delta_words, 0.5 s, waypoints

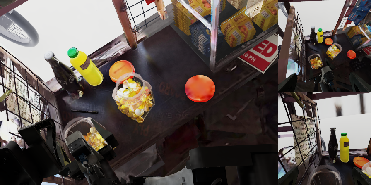R -262 544 169, -55 -5 83, 83 10 55, 91. L -240 319 102, -10 62 78, 97 -11 21, 92. Camera 744, -19 88 43, 98 21 0

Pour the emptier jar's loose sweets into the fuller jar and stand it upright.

R right 1 down 27 near 14 tipaway 3 cw 2 tipright 6 open 1 L right 0 tipaway 0
